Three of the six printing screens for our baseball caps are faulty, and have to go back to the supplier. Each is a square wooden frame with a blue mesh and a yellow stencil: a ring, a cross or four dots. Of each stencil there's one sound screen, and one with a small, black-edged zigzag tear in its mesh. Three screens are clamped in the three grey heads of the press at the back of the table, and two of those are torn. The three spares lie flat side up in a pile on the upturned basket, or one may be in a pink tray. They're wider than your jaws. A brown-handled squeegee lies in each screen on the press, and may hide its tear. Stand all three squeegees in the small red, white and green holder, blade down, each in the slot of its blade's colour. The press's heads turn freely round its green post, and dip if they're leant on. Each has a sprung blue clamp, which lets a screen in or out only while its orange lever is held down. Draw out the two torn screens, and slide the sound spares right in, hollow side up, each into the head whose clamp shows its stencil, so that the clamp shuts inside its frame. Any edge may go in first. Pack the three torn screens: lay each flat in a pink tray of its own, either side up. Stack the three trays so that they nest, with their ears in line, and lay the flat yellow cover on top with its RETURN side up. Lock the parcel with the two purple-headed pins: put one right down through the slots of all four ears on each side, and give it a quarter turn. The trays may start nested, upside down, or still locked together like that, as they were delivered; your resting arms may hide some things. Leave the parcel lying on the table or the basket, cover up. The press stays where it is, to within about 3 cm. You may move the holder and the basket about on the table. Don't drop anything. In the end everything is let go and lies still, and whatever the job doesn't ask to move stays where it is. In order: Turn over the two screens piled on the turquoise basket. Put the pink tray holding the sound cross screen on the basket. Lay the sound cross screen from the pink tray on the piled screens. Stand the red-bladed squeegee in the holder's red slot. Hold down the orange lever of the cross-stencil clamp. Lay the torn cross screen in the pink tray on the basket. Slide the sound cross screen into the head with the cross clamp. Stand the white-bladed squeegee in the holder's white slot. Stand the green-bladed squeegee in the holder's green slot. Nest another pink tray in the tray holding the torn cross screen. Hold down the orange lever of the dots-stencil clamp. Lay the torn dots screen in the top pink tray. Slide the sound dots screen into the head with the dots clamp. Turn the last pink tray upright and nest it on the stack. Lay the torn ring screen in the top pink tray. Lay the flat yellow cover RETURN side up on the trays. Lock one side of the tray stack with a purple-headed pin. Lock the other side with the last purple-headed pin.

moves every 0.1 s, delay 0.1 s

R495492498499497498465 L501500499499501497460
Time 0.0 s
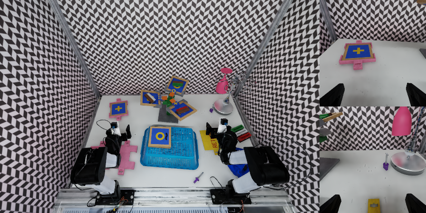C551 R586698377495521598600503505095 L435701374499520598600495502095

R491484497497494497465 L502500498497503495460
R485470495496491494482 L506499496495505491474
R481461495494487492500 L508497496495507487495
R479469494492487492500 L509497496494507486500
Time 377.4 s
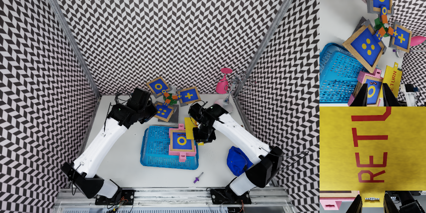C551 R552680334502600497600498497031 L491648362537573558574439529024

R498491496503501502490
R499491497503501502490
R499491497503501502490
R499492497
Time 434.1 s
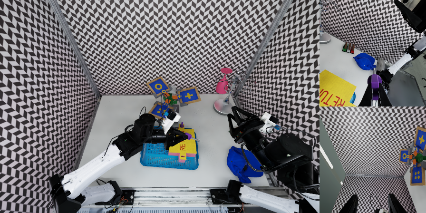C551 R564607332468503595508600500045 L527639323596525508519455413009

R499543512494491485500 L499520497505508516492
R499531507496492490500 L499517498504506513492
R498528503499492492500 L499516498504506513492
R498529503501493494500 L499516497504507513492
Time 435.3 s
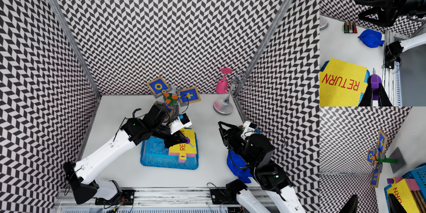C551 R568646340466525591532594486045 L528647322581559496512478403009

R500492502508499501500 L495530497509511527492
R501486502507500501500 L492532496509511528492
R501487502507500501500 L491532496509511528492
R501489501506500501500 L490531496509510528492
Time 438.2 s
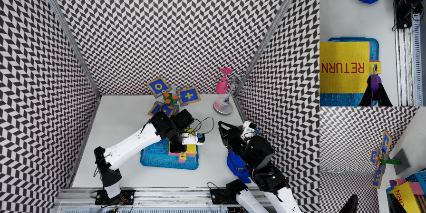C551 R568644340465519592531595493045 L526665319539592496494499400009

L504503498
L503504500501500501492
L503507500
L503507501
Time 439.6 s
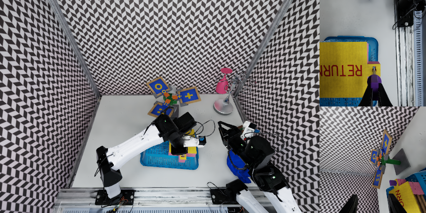C551 R568644340465519592531595493045 L528668319538592497494499400009

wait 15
L500500499
L500502499
L500504499
L500505499
L501505500
L502505500
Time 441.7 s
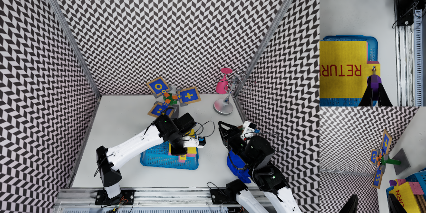C551 R568644340465519592531595493045 L527669319537593497494499400009

L502507500
L502509500
L502508500
L502507500
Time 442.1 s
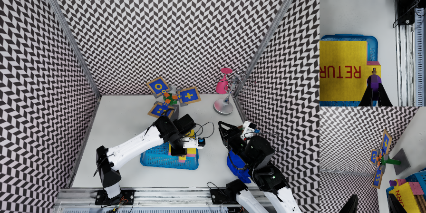C551 R568644340465519592531595493045 L527672319536593496494498400009

L503507501
L503507501
L503507501
L502507500
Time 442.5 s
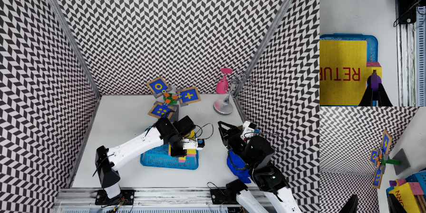C551 R568644340465519592531595493045 L527674319537593496494499400009

L502507500
L502508500
L502508500
L502508500
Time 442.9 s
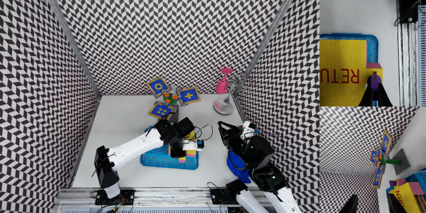C551 R568644340465519592531595493045 L527677319537593496494499400009

L502507500
L502508500
L502509500
L502512500
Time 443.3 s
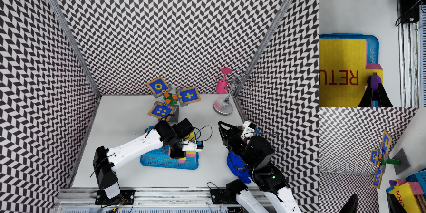C551 R568644340465519592531595493045 L527679319537593497494499400009

L502511500
L502510500
L502506500
L502503500
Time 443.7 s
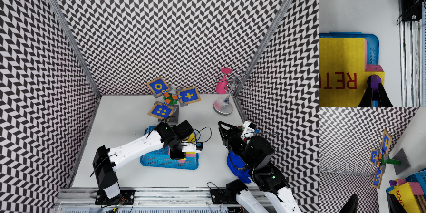C551 R568644340465519592531595493045 L527681319537593497494499400009

L502503500
L502503500
L502503500
L502503500
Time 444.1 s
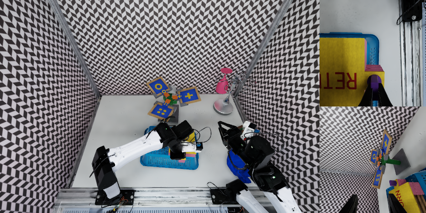C551 R568644340465519592531595493045 L527681319538593497494500400009

L502503500
L501503500
L501503500
L501503500
L500502500499496500492
L500501499500493500491
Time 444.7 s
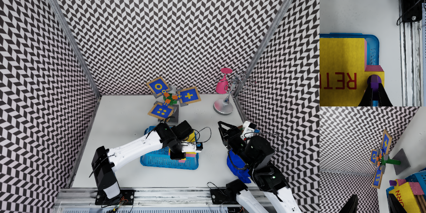C551 R568644340465519592531595493045 L527681319538592497494500400009

L500501499500487500492
L500501499500482501492
L500501500500479501492
L500501500499478501491
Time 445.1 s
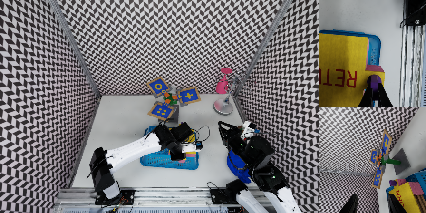C551 R568644340465519592531595493045 L527681318539592503507500400009

L500501500499477501492
L500501500499477501492
L499501500500476501492
L499501500500476501492
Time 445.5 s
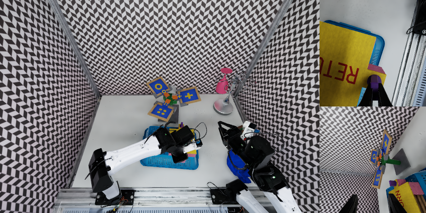C551 R568644340465519592531595493045 L527681318537592510527500404009

L499501500500476501491
L499501500499476500492
L498501501499476501492
L498501501500476501491
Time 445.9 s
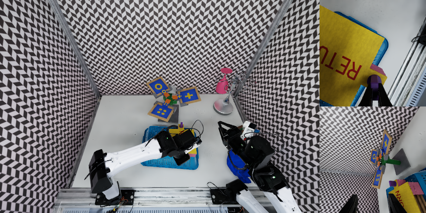C551 R568644340465519592531595493045 L528681318535592518547500412009

L498501501500475501491
L498501501500475502492
L498501502500475502492
L498501502500475502491
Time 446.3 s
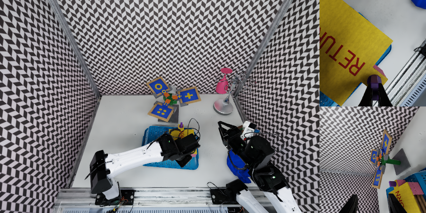C551 R568644340465519592531595493045 L528681318531592525565499424009

L497501502500476502492
L497501502500476502491
L498501502499476503492
L498501501499475503491
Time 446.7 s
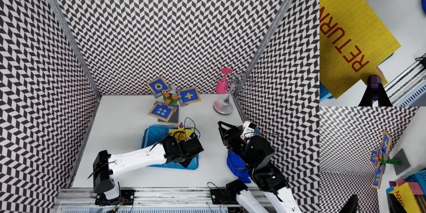C551 R568644340465519592531595493045 L528681318525592530579499439009

L498501501499475502491
L497501501500475502492
L496501501500476502492
L496502501500476502491
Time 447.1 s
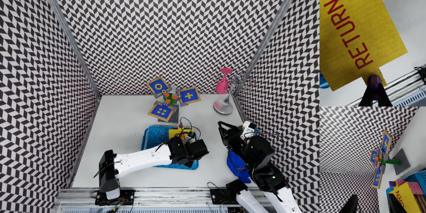C551 R568644340465519592531595493045 L528681318518592534590498457009

L496501501500476502492
L497501501500475503492
L497501501500475503492
L496502501501475503492
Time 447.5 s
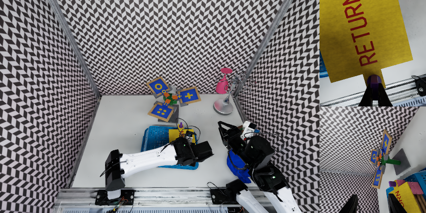C551 R568644340465519592531595493045 L529681318510593536597498478009

L495502501501479503491
L495501501501482503492
L495501501501488503491
L495502501501492503492
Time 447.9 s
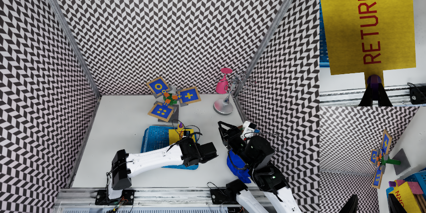C551 R568644340465519592531595493045 L529681318504593537600498493009

L495502501502495503492
L496501501502497503492
L495502501502498504491
L495502501502498504492
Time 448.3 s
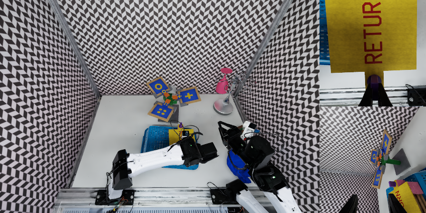C551 R568644340465519592531595493045 L529681318504593537600497497009

L496502501501499504492
L497501501501499503492
L497501501
L497501501
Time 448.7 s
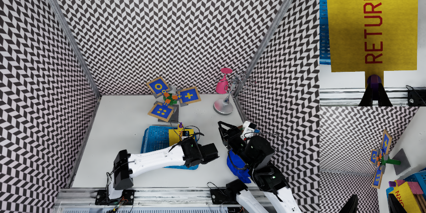C551 R568644340465519592531595493045 L529681317502592538600498499009

L497501501
L497501501
L497501501
L497501501
L497501501500500502525
L497501500500500502525
L498500500500500501520
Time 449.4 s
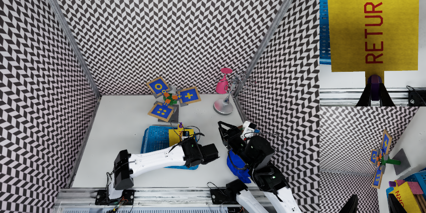C551 R568644340465519592531595493045 L528683317499593538600502499033

L501495501
L502493501501500497500
L502493501501500497500
R506497502500503500500 L502487500501500497500
R512495504500506500500 L502481500501500497500
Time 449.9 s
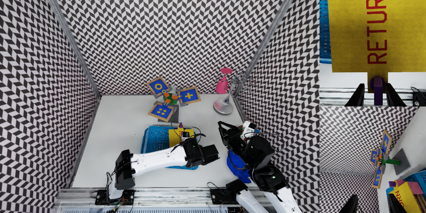C551 R568644340466519592531595492045 L528683317498593537600503499034

R516492505501507500500 L502474499501500497500
R516489504501507500500 L500473499
R510489501501504500500 L498483498
R504491499 L497489497
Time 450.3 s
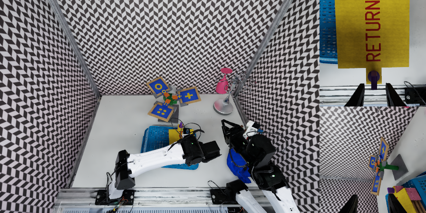C551 R573643342473519595531595490045 L529673318504592539600496499034

R501495498 L497494496499500504500
R500496498 L499493497500500503500
R500496498 L499493497
R500495498 L498494497500500503500
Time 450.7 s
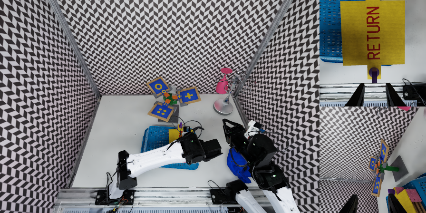C551 R573643342474519595531595489045 L529670317504592539600497499034

R500495498 L497495497499500504500
R500497499 L496500497500501503500
L495502497499500504500
L495502497499500504500
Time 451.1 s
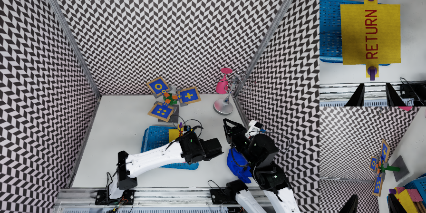C551 R573642342473518595530595490045 L529668317505592539600495498034

L496502498499500504500
L496502498499500504500
L496502498499500504500
L495503498499500504500
L494504497499500504500
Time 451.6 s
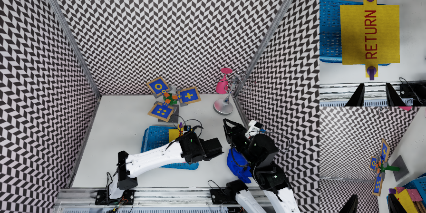C551 R573642342473519595531595490045 L530668317505592539600495498034

L494503497499500504500
L493502498499500504500
L493502498499500504500
L493501499499500504500
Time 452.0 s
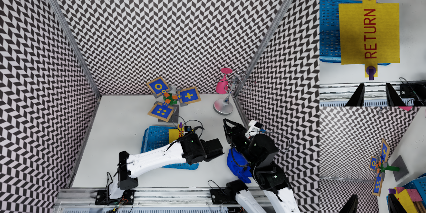C551 R573642342473519595531595490045 L530669317505592539600496498034

L492500499499500504500
L492500499499500504500
L492501499499500504500
L492500499499500504500
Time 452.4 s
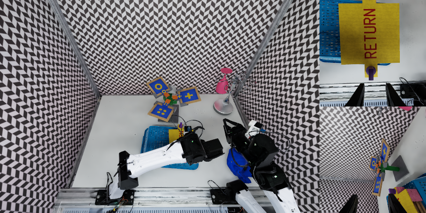C551 R573642342473519595531595490045 L530669317505592539600496498034

L492500499500500504500
L492501498499500504500
L492500498499500504500
L492500499499500504500
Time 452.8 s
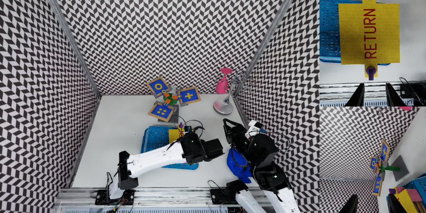C551 R573642342473519595531595490045 L530669317505592539600496498034

L492501499499500504500
L492501498499500504500
L492501498499500504500
L492501498499500504500
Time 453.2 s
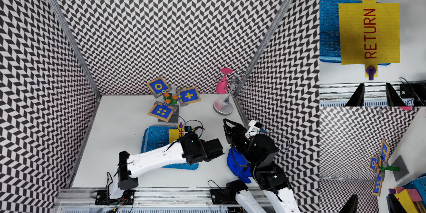C551 R573642342473519595531595490045 L530669317505592539600496498034

L492501498499500504500
L492501498499500504500
L492501498499500504500
L492501498499500504500
L492501498499500504500
L492501498499500504500
L492501498499500504500
L492501498499500504500
L492501498500500504500
L492501498499500504500
L492501499499500504500
L492501499499500504500
done
